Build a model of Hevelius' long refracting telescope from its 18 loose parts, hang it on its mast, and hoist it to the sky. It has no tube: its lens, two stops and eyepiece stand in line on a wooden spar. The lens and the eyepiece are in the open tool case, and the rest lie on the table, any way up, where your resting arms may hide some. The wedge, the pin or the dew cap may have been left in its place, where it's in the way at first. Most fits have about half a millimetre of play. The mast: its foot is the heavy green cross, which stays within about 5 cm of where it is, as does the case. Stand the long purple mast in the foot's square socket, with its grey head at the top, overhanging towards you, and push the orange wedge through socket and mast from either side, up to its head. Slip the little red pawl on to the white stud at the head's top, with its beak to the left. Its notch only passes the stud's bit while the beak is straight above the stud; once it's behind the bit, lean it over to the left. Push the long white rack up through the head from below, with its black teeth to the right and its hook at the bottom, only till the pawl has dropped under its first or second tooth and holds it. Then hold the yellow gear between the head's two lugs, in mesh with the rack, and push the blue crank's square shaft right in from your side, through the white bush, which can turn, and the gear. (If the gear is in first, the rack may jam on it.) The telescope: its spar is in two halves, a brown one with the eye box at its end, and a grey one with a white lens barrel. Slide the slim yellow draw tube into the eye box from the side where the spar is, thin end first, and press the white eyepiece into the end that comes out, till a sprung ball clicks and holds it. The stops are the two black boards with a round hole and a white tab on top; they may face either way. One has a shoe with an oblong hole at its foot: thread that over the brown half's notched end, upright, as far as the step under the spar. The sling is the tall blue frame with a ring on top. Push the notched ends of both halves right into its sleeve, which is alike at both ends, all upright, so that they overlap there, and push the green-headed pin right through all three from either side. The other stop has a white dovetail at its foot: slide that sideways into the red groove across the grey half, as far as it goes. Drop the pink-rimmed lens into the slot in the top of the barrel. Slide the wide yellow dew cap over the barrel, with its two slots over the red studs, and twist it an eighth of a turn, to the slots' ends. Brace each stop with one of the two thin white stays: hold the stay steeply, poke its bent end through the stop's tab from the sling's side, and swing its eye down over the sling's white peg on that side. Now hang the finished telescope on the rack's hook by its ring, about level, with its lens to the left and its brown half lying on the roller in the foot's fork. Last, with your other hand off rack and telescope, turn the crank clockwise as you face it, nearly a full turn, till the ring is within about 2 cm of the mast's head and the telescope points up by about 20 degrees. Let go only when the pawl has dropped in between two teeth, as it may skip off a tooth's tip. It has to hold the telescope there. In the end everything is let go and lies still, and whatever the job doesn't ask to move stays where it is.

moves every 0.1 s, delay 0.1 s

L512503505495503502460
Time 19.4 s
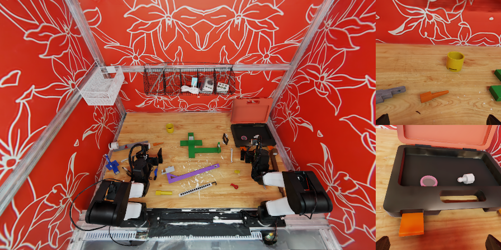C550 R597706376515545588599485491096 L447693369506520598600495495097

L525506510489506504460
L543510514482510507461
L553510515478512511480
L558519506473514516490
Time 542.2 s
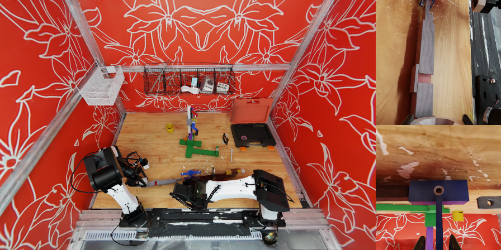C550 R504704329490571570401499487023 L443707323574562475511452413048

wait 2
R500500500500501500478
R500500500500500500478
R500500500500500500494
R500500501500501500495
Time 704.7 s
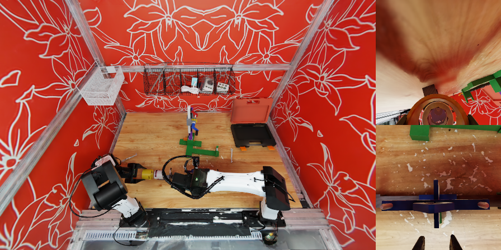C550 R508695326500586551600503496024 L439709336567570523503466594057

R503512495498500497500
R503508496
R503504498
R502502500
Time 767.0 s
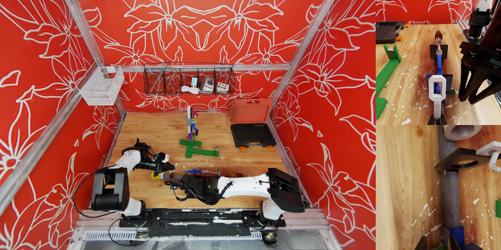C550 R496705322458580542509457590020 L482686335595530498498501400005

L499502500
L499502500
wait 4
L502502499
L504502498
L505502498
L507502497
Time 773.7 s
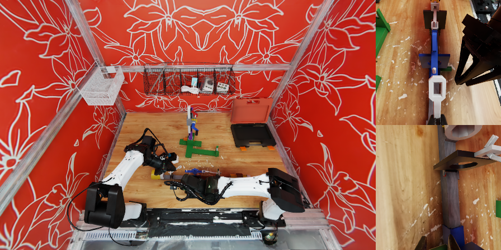C550 R496705322458580542509457590020 L483688334576565497497498400006

L500500502
hold
hold
hold
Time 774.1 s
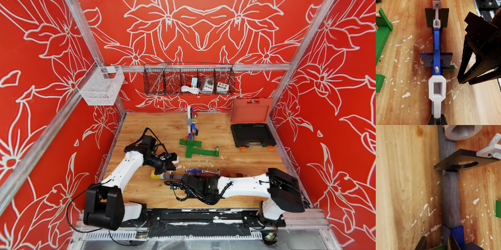C550 R496705322458580542509457590020 L483688335575566498497501400006

hold
hold
L502501501500500504495
L504503501500501509495
L505504503500501513495
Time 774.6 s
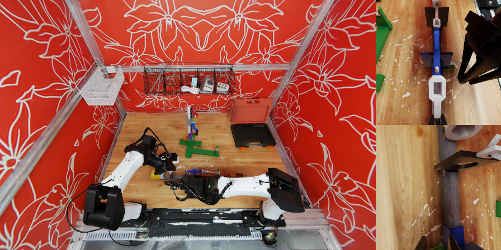C550 R496705322458580542509457590020 L484688334573568497496501400006

L503504505500500515495
L501508504499498517495
L500509503498497518495
L500509503499497518495
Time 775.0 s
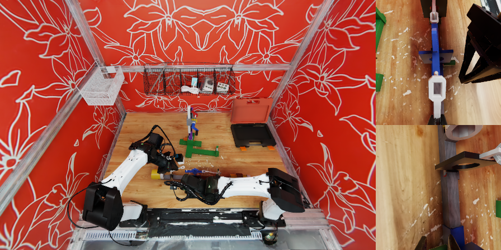C550 R496705322458580542509457590020 L486689335562578497493502400005

L499509503499496518495
L499509503499496517495
L498509503499496516495
L498509503499497515495
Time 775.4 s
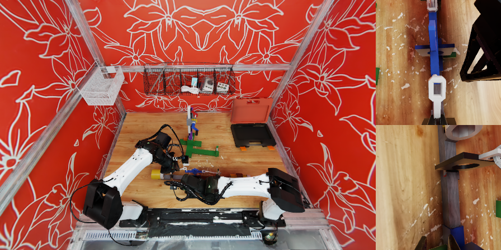C550 R496705322458580542509457590020 L487690334549587498493501400005

L498509503499497514495
L498508503499497511495
L497506503499497507496
L496505503499498504495
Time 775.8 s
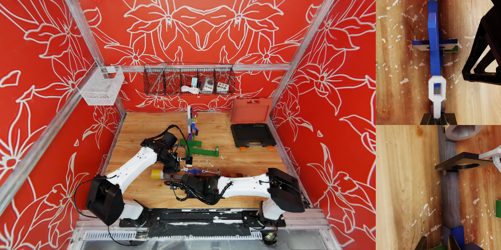C550 R496705322458580542509457590020 L488692335540592499494501400005

L497504503499498503495
L498503502
L498503502
L498502501
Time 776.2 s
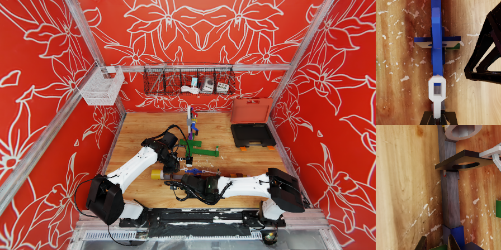C550 R496705322458580542509457590020 L487692335538592499495501400006

L499502500
hold
hold
hold
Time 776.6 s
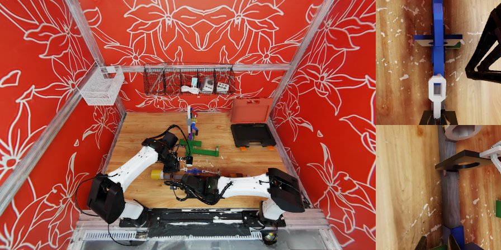C550 R496705322458580542509457590020 L487693335537593498496500400005

L501500500
L502501499499499502495
L503501498499499503495
L504501498499498503495
L502502498499498504495
L500503499499498505495
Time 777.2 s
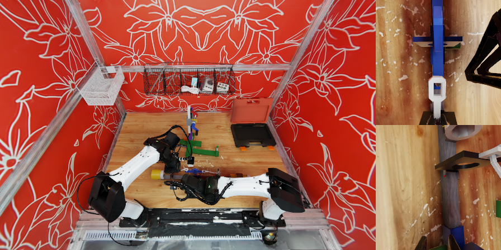C550 R496705322458580542509457590020 L488693335534594498497499400006

L499503499499499505495
L499503499500499506495
L499503499500499506495
L499503499500499506496
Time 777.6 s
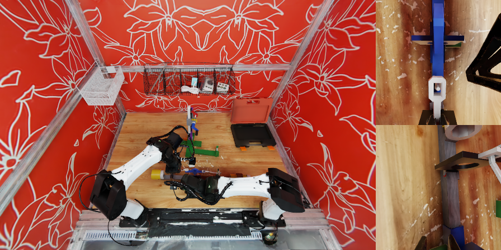C550 R496705322458580542509457590020 L488694335529596498497499400005

L498503500500499507495
L497503500500499507495
L497502500500499505495
L497502499500499503495
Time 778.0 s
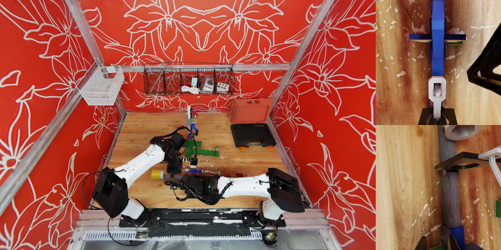C550 R496705322458580542509457590020 L488694335523597498497499400005

L498501499
hold
hold
hold
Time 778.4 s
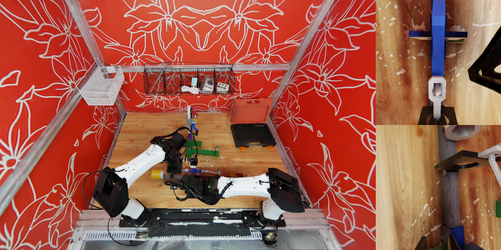C550 R496705322458580542509457590020 L488694335522598499498499400005

hold
R506488497500502501500 L499501499499501500515
R512476494499504501500 L500501499499501500515
R525458495497509503500 L500500500499501500512
R534441498496513505500
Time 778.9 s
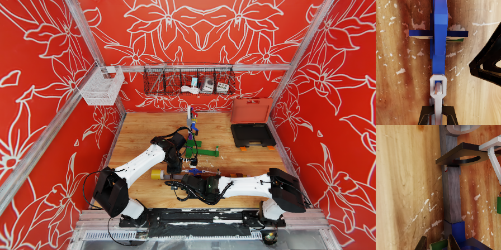C550 R500703321461582542509459591020 L488695335522598498498499400019

R541432503496516507500
R548434505495518506500
R557444508493520504500
R561450509493521503500
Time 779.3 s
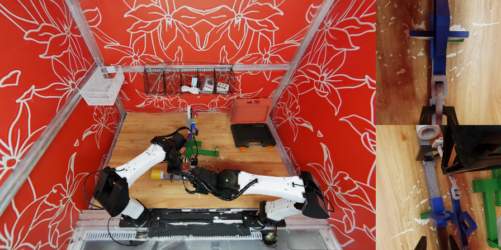C550 R511681323459580544527464589020 L488694335522598498498499400019

R563454510492521504500
R563455510492520505500
R563457512492520506500 L497489499500498500500
R562459512493519506500 L493477498500496501500
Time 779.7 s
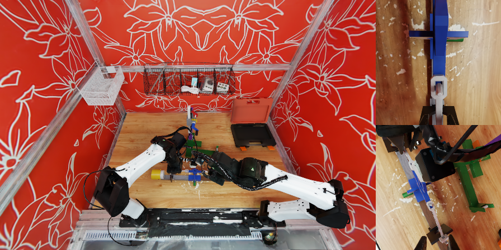C550 R530665330465580549548471583020 L488694335521598498497498400019

R562463514493518507500 L492480489501486507500
R561467516493518508500 L491489479502477513500
R559472519494517509500 L487501472505467517500
R556474520496515509500 L484508472508461518500
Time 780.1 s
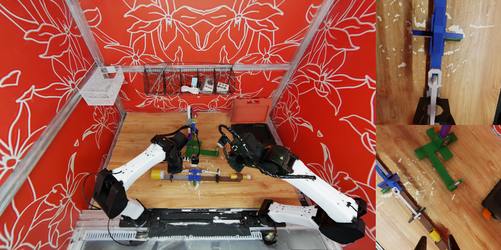C550 R551653339471580553571481568020 L489689330514599502509500400019

R552478523497512509500 L477514477513456516500
R548480525499511510500 L475516483517453514500
R545484530500510510500 L475514488522453509500
R541489535501509510500 L477512494527453504500
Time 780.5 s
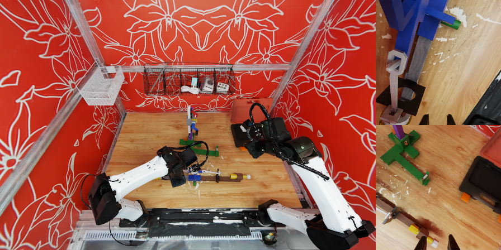C550 R572647351478579558587489548020 L485694320496599513541514410019

R538493540502508510500 L478511498530454498500
R537494544504508510500 L481510502533456493500
R531496545507506509500 L484508505534458487500
R527496545509505508500 L486507507535460483500
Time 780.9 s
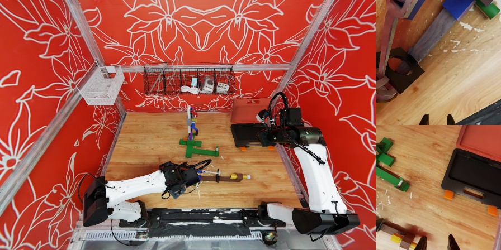C550 R588650364481579558594498533020 L480698315487593534569533436019

R519497539509504506500 L488506509535462477500
R515498535509503505500 L490506510535465474500
R506495524508501503500 L491505511534468470500
R501493514507500502500 L493504511533471467500
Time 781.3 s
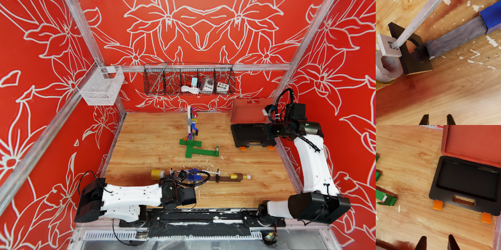C550 R595652374482576562596501528020 L477703314490583555589533468019

R498493507505499502500 L495504512529475466500
R497494504504499502500 L497504513526478465500
R497495503503499502500 L499505521521483472500
R497495503503499502500 L500508528516488480500
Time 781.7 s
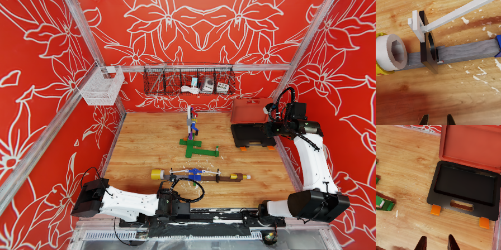C550 R594651375481575564596500528020 L476707315498571570599512491019

R498496502503499501500 L501503524512492487500
R499497501 L501498517510496492500
L502494510509499495500
L498494509508499498500
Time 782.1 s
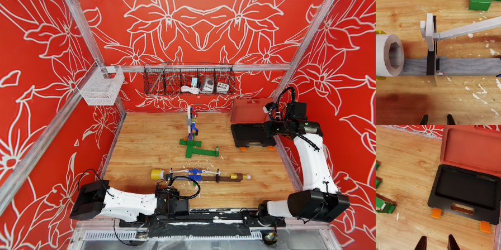C550 R594651376480573565596501529020 L477709319501568573600501497019

L494495508508499499500
L493496508508499500500
L493496507507499501500
L496497505505499501500
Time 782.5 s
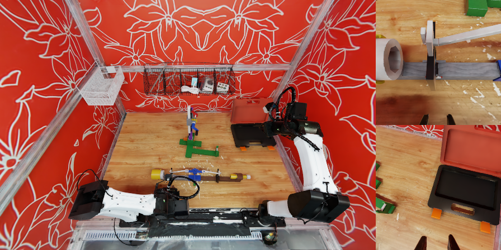C550 R594650376480573565596501529020 L476709320501565576600501498019

L498497503
L498499501
hold
hold
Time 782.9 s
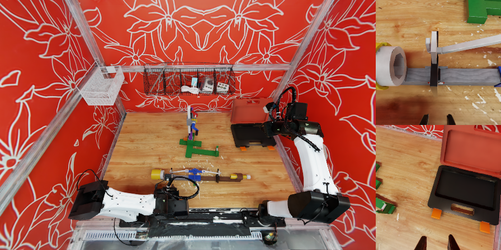C550 R594650376480573565596500529020 L476708321501563578600501498019

hold
hold
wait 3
L499504503499500500481
L500507506500500500481
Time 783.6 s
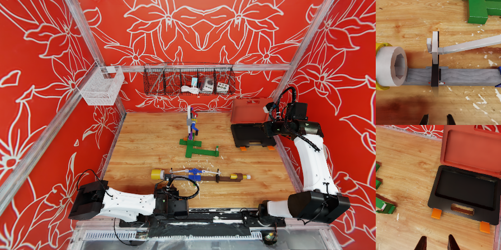C550 R594650376480573565596500529020 L476708321501562578600501498006

L501510508500500500495
L504509509
L506506507
L508505506
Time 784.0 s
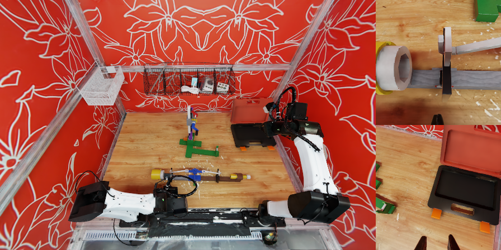C550 R594650376480573565596500529020 L474711323498562578600503500000

L508505506
L507506505
L506505505
L507503505
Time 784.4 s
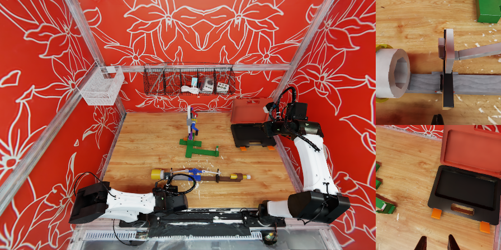C550 R594650376480573565596500529020 L474712325498562579600503500000

L507502505
L507502505
L508502504499502498500
L508502504499502498500
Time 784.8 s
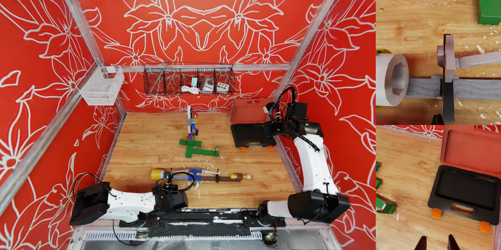C550 R594650376480573565596500529020 L474712327498561579600504500000

L507501503499502498500
L507501502499502498500
L507501501498502497500
L507501500498502497500
